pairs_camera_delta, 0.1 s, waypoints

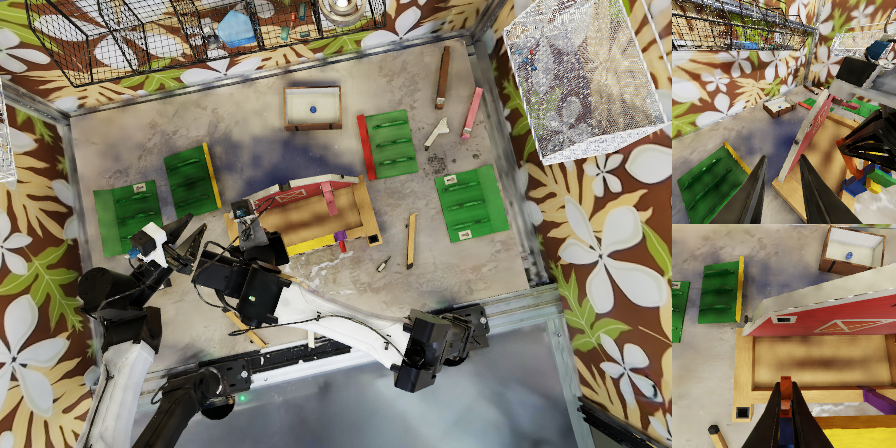R -158 22 705, -14 -45 88, 97 -26 2, 9. L -282 -1 661, 58 -78 23, 81 57 -11, 34. Camera 867, 0 -8 -100

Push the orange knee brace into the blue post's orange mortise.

R: position x=+3 y=+15 z=+4 rotation rx=-1.8 ry=+0.7 rz=-0.8 grip=-9 | L: position x=+0 y=+0 z=+1 rotation rx=+0.1 ry=-0.1 rz=+0.3 grip=+1
